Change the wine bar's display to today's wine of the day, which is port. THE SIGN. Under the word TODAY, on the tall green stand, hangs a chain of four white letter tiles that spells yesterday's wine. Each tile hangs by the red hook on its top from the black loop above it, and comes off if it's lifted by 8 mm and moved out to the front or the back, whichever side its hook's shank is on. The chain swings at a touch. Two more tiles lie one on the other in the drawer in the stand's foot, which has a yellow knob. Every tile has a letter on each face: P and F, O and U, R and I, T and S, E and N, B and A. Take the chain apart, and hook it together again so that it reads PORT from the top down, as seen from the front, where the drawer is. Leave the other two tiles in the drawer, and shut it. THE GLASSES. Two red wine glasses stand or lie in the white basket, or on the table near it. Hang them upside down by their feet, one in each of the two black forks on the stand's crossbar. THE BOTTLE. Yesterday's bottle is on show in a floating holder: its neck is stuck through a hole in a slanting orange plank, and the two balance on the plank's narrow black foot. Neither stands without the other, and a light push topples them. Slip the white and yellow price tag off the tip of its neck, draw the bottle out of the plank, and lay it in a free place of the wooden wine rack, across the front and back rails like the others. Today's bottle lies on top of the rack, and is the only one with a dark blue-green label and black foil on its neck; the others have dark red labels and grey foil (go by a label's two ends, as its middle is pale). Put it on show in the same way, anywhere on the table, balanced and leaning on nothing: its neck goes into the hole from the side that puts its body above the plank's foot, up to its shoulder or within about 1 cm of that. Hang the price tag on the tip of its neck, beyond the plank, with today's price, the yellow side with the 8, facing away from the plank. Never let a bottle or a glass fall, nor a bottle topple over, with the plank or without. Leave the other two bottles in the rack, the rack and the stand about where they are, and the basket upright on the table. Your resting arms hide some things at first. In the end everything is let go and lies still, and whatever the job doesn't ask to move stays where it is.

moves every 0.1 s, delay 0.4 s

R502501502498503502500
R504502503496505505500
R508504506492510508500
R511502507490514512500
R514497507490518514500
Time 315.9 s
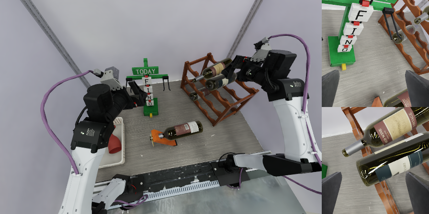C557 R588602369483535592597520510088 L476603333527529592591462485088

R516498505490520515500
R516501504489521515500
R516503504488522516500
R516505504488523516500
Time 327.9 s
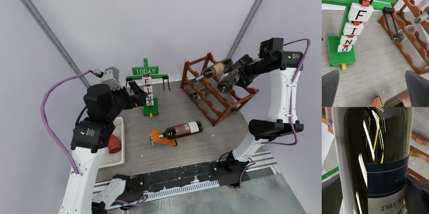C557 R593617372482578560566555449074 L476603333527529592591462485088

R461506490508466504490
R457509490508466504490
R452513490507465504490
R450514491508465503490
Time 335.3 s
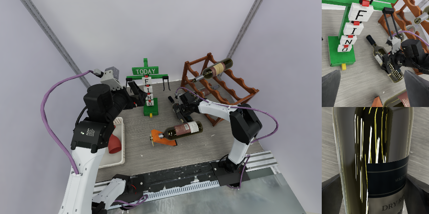C557 R540698360477588541586499551086 L476603333528530591591463484075

R500462500 L504530470497527516500
R499449502 L504532469497528516500
R499447502502497502500 L503533468497529516500
R501452499502494501500 L503534467497529515500
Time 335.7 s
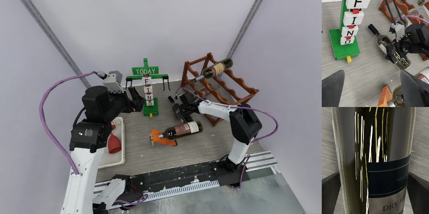C557 R540699359478589540586498551087 L475609329537537585592472472075

R505463495502487499500 L503535466497529514500
R506471493503481498500 L503535465497530513500
R506475493503476498500 L503536465498530513500
R506475494505474498500 L502536465498531512500
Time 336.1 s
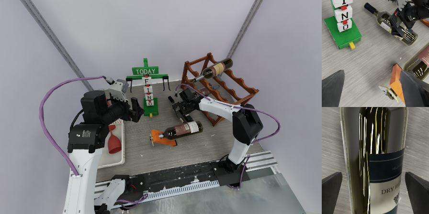C557 R540689360478589540585498553087 L474618322549547574586484452075

R506474495505472498500 L502538465497531511500
R506475496505472498500 L502539464497531510500
R507472496504471498500 L502540465496531509500
R506469497505471498500 L502542465495531508500
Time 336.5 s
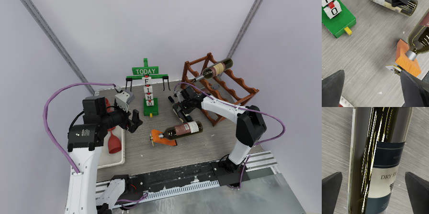C557 R540686358473589536573494568087 L474627314558556559574494433075

R510460500505472499500 L502539467495530506500
R513451503506473501500 L504538468496528505500
R513442499506475503500 L508534473496524503500
R513439493505477504500 L512531477496520501500
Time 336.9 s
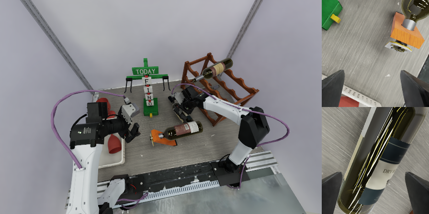C557 R541684355468590529551490585087 L473638307563565542555501416075

R506439482503479503500 L518525485497514499500
R500440475502480503500 L521522491497510498500
R497442470500482503500 L522520497498505497500
R495447465499484503500 L518514500500502497500
